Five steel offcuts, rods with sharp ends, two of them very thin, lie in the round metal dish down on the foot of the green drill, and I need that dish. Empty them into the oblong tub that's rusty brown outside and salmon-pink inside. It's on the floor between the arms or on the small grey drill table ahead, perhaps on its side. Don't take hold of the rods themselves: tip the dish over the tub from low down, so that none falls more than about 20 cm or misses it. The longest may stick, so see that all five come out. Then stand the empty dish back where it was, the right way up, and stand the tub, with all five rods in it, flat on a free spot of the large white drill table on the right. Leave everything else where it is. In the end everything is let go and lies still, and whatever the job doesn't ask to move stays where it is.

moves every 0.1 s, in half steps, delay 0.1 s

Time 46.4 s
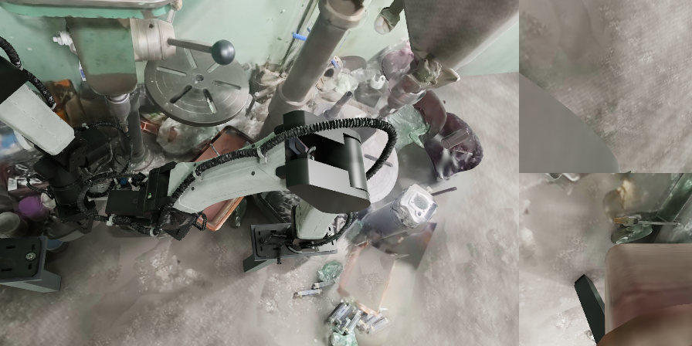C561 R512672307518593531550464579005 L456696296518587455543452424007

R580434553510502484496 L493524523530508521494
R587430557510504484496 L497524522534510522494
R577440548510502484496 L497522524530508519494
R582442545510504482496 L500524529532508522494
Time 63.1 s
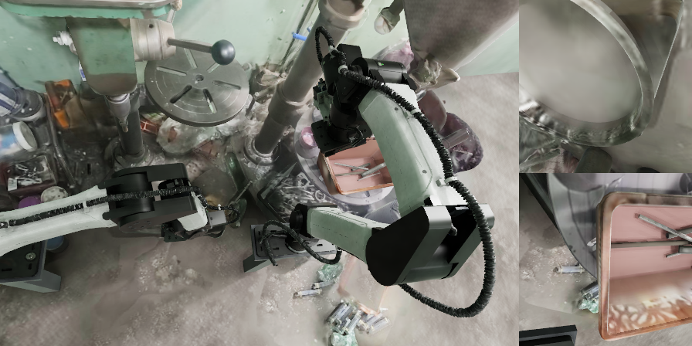C561 R585635334537593509588462530039 L497744319467588535508539408034

R496502499 L529480515510502492500
R496502499 L520488511508502494500
R496502499 L509496506
R496502499
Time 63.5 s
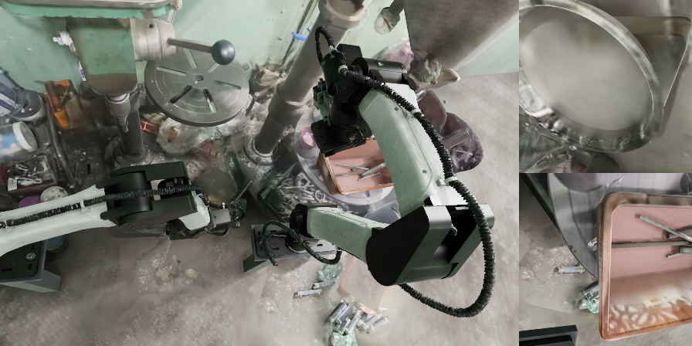C561 R585635334536593509588463530039 L501741321471588538508542410034

hold
hold
hold
hold
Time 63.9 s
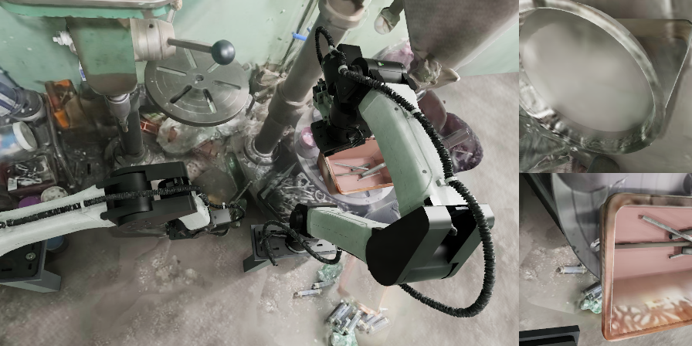C561 R585636334536593509588463530039 L501741321471588539508543410034

done
